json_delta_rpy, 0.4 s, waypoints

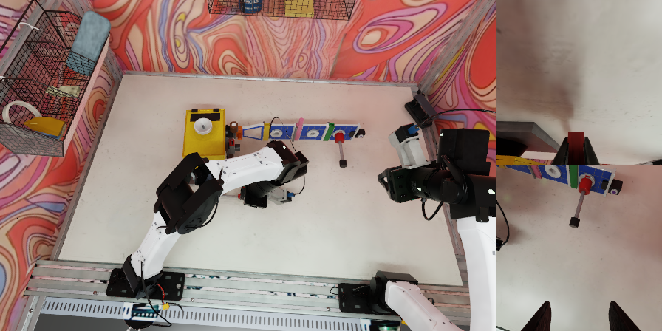R 234 -276 251, 54 18 -82, 33 -94 0, 46. L 254 61 37, 6 43 -90, -100 1 -7, 12. Camera -87 24 853, 48 3 -88, 6 -100 0

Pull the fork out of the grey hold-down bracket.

{"right": {"position": {"x": -0.2, "y": 0.0, "z": 0.0}, "rotation": {"roll": 0.0, "pitch": -0.1, "yaw": 0.0}}, "left": {"position": {"x": -10.8, "y": 8.3, "z": -4.5}, "rotation": {"roll": 1.9, "pitch": 3.0, "yaw": 0.6}, "grip": 0.08}}
